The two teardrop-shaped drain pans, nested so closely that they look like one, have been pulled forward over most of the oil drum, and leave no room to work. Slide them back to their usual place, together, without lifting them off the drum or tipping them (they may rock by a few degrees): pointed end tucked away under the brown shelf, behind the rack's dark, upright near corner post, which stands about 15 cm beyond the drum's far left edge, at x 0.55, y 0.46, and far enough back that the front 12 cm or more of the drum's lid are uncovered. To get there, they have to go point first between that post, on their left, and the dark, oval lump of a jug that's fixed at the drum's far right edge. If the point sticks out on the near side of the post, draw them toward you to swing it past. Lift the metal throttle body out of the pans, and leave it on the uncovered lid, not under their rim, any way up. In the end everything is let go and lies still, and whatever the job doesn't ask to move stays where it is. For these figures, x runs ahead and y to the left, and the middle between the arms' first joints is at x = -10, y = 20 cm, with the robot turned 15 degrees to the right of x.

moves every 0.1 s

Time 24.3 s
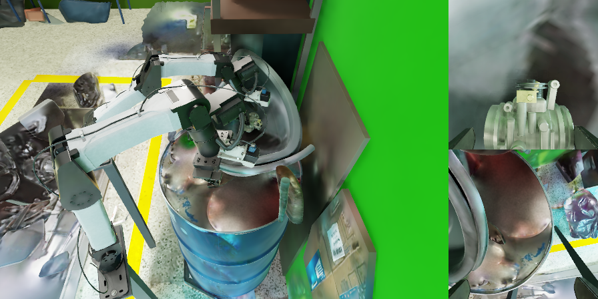C550 R499645352525597506475512404091 L530686444547586480459501409083

L501524498499500504486
L501524499499500504486
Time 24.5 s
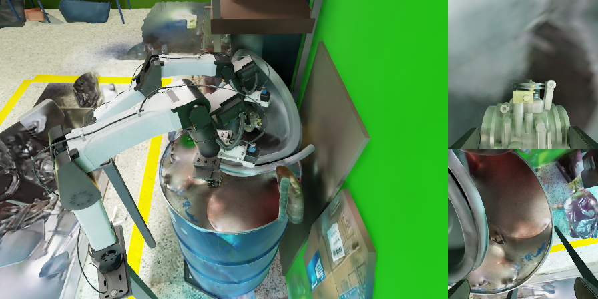C550 R499645352525597506475512404091 L530686444547586480459501409077

L501524499499499504486
L499524499499499504493
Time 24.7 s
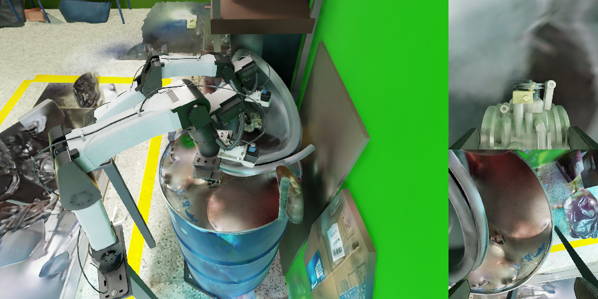C550 R499645352525597506475512404091 L531686444547586480459501409077

L498523499500500504493
L498523499500500504493
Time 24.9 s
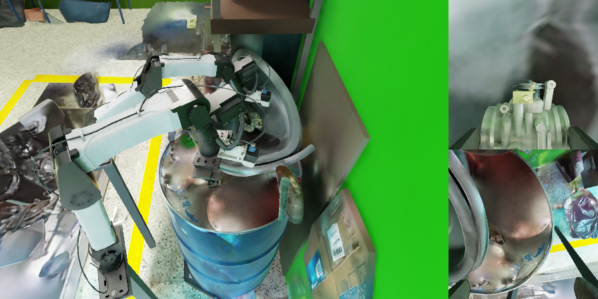C550 R499645352525597506475512404091 L531686444547586480459501409077

L497523499500500504490
L497523499500500504490
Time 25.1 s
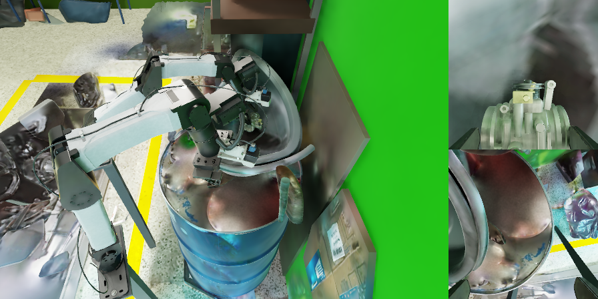C550 R499645352525597506475512404091 L531686444548586480459501409077

L497523499500500505490
L496523499499500505490
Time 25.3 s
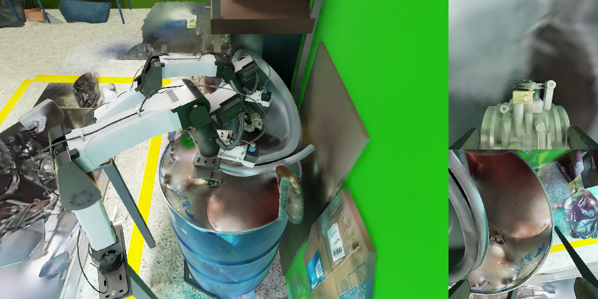C550 R499645352525597506475512404091 L531686444548586480459501409077

L496523498499500505490
L496523498499500505490
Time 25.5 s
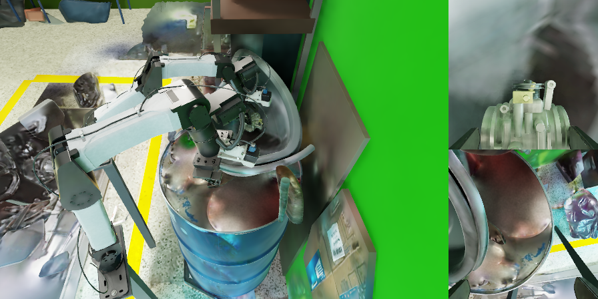C550 R499645352525597506475512404091 L531686444548586480459501409077

L496523499499500505490
L496523499499500505516
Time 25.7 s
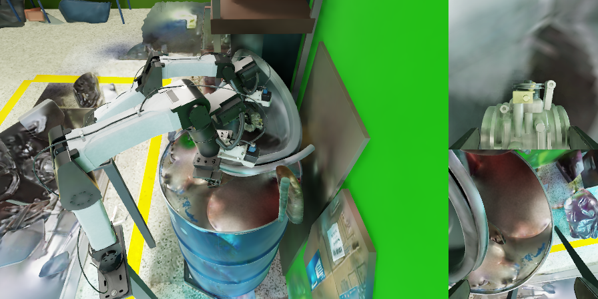C550 R499645352525597506475512404091 L531687444548586480459501409079

L496523498500500505516
L495521498500500504511
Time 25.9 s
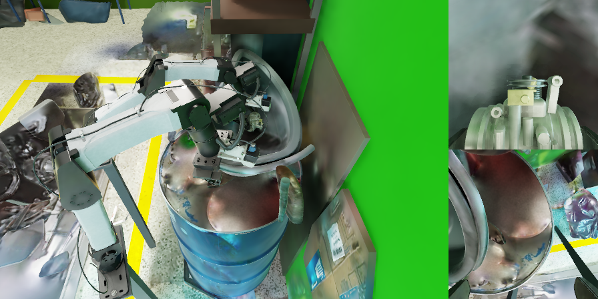C550 R499645352525597506475512404091 L530694444543588479460498409091

L498502499
L502485500500501497500
